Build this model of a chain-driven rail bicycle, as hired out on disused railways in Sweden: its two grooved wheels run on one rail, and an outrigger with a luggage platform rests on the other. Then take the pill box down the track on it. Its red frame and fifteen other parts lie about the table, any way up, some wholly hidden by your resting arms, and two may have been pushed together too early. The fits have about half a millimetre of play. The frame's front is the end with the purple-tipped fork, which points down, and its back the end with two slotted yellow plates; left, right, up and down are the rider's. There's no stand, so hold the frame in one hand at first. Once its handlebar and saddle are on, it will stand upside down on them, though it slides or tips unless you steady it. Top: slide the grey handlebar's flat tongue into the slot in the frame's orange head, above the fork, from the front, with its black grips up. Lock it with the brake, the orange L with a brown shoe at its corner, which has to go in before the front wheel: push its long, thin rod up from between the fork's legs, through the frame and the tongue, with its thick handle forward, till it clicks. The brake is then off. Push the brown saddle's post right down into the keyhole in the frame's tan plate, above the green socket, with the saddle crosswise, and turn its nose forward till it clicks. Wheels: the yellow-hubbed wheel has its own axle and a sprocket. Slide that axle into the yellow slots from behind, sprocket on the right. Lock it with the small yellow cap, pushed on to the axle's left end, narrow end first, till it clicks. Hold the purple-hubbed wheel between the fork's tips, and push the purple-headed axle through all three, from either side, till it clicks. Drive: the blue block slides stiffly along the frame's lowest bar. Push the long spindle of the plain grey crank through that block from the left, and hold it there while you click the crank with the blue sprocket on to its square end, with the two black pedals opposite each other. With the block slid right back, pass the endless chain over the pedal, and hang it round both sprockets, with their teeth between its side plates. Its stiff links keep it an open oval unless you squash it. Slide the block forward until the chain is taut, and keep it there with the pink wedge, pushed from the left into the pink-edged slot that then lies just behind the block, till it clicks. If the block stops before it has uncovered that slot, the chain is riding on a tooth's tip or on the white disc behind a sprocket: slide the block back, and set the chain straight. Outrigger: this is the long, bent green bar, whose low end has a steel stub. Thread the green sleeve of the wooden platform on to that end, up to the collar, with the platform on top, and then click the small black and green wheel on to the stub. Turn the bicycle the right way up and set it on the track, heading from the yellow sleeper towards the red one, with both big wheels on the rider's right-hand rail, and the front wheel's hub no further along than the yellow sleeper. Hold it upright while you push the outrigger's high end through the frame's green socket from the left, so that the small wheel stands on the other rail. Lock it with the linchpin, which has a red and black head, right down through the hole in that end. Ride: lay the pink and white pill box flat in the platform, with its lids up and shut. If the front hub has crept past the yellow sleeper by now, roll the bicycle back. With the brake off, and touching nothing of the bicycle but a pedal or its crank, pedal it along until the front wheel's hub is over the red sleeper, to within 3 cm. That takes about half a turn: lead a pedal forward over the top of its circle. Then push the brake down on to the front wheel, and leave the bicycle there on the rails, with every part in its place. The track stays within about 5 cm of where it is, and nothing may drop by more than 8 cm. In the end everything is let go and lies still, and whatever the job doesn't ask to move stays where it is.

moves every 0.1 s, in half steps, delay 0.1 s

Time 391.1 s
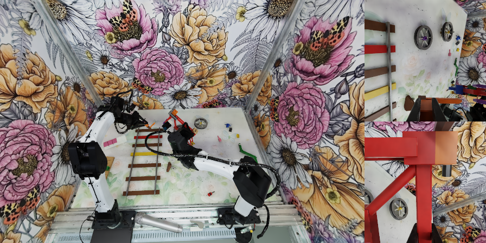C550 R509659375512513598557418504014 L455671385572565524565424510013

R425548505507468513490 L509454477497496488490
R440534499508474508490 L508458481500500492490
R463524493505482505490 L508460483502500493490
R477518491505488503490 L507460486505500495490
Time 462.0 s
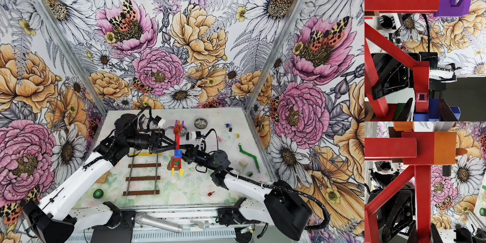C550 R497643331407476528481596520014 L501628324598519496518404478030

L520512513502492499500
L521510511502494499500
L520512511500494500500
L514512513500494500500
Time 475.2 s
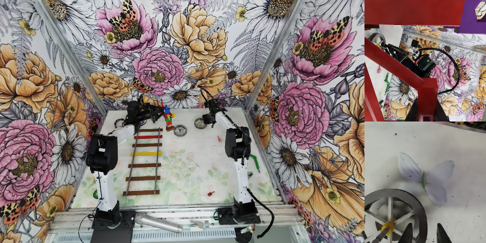C550 R551710424487586549596499527028 L483662406590507542497403523016

R493522506501500504493
R493522504499500502493
R495524503
R496526499
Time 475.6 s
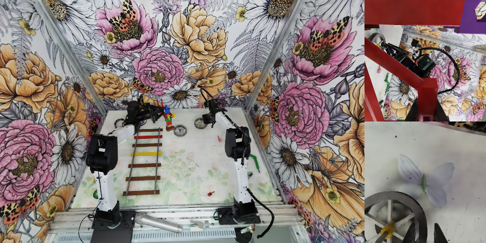C550 R551710425486586550596499527022 L483662406590507542497403523016

R496520499
R496506501
R497494503502500501478
R499492502502500501478
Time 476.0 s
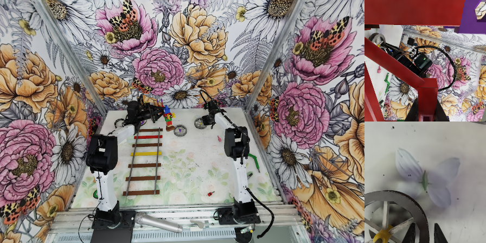C550 R551714425486587548596500527017 L483662406590507542497403523016

R500494500502500501489
R500494500502500501489
R498494501501500502489
R499496498
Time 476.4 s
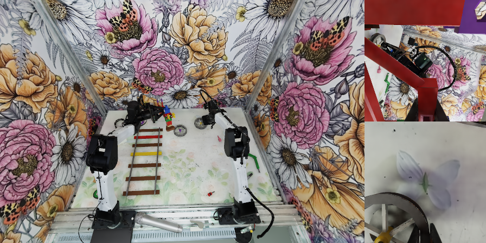C550 R550714425486586549596500528012 L483662406590507542497403523016

R499498496
R501498496
R501498498
R501498498
R501498498
R501498498
R501498498
hold
R501498498
R501498498
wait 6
R500496500
R500496500
R502496499
R500496500
hold
R501496502
R501496502
R501496502
R501486502
R501476502
R497450497501502504490
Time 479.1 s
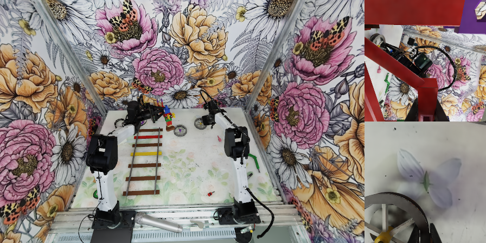C550 R550714425485587548596501527012 L483662406590507542497403523016

R494424493502504508490
R473390476501514527490
R455366462499522544490
R437358434491530562490
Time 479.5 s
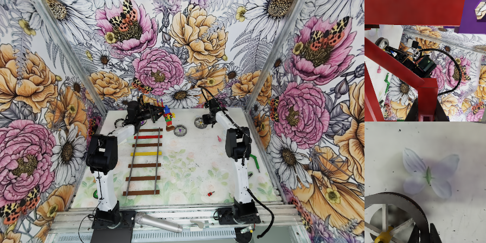C550 R549706421482587547597507524012 L483662406590507542497403523016

R427370409480534573490
R424394392467536579490
R418406385461534580490
R416414375455532580490
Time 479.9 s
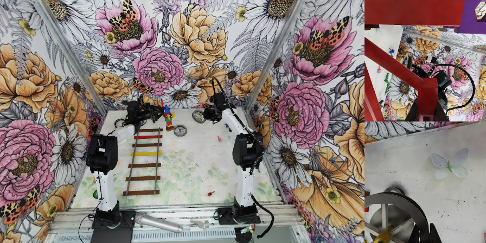C550 R543683409463580548592539505012 L483662406590507542497403523016

R414414369451530581490
R418412366446526580490
R420414368444522579490
R409426379443508575490
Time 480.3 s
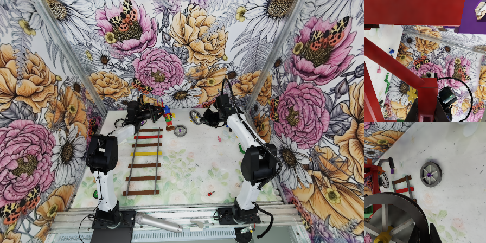C550 R533668388442571540569569479012 L483662406590507542497403523016

R395440389442496573490
R383454408445482566490
R382464421450474561490
R394468441456472555490
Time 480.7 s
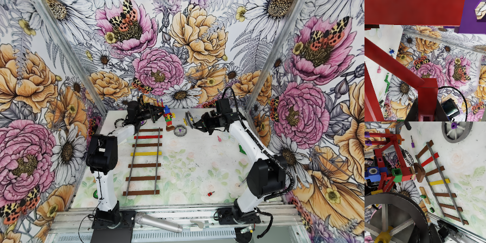C550 R520658371421556525544580458012 L483662406590507542497403523016

R408474449461472547490
R425488468465474540490
R435502480466474536490
R444520490466474529490
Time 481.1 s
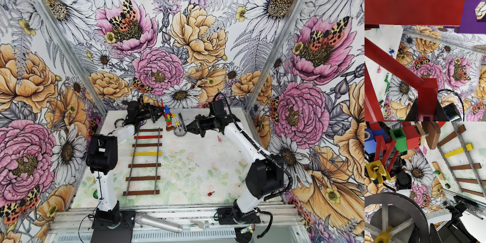C550 R508653363409540507531580448012 L483662406590507542497403523016

R449530495467476525490
R460526496474478519490
R466520494482482517490
R474514496488486511490
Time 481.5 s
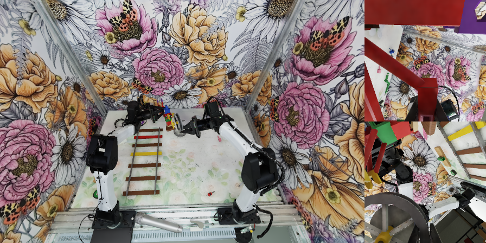C550 R503655363405531496527574439012 L483662406590507542497403523016

R479514497492488510490
R481516499493490506490
R482520501495490505490
R484522502495490503490
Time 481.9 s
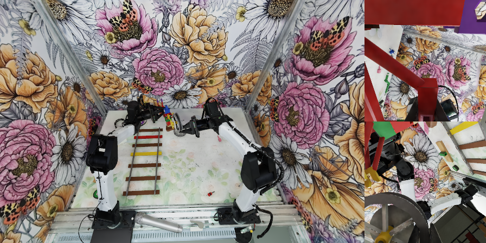C550 R502654362404528493526574438012 L483662406590507542497403523016

R484522502495492503490
R486518502497492503490
R490502501503494503490
R496492499505496503490
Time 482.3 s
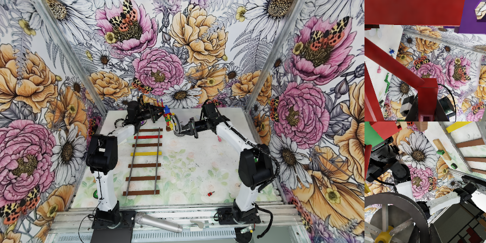C550 R501658362404527489527571435012 L483662406590507542497403523016

R499490502507498502490
R499492504
hold
hold
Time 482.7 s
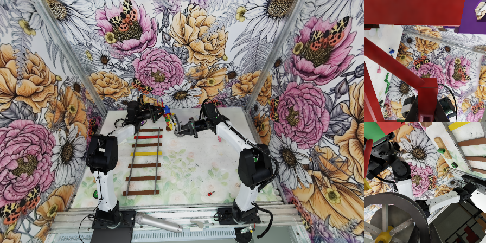C550 R500657362404526489527573437012 L483662406590507542497403523016

hold
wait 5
R499500504
R496500509498502501490
R492502517496504501490
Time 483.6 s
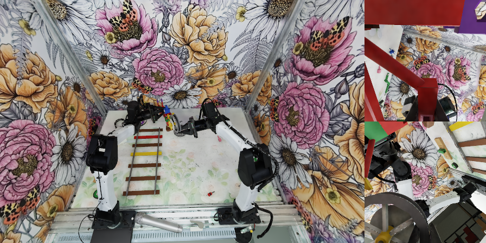C550 R500657363404526489527574438012 L483662406590507542497403523016

R490502523494504502490
R484504527494504502490
R482502527
R482502527
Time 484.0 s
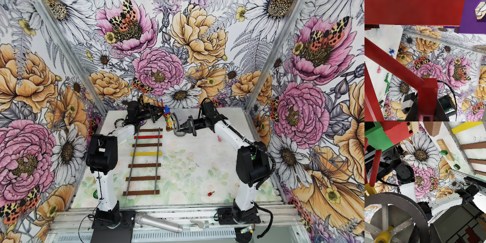C550 R498658366404525489526573437012 L483662406590507542497403523016

R484502527
R489502521
R494504516
R493502514
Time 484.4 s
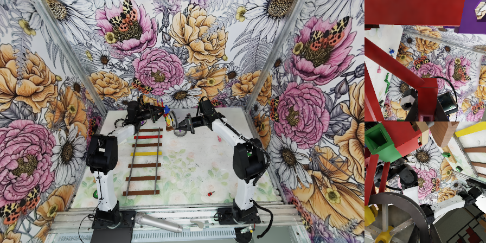C550 R496658370404524489525573437012 L483662406590507542497403523016

R494502516
R495502514
R497506513
R497506513
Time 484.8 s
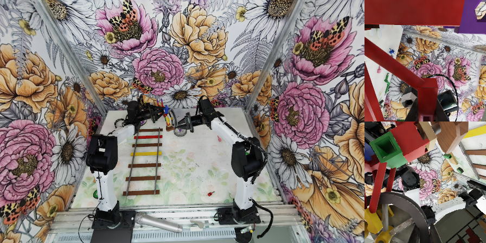C550 R495658372403524490525574438012 L483662406590507542497403523016

R498506509
R499504504495502497490
R502504499495502497490
R502504499495502497490
